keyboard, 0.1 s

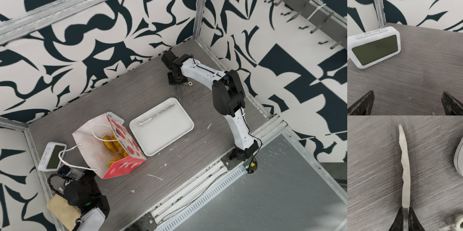R 18 736 453, -3 97 26, 99 0 15, 8. L -427 682 -7, -66 40 64, 69 -3 72, 92. Camera 750, 0 95 32, 100 0 0

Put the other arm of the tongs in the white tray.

R> d1 r6 q1 x8
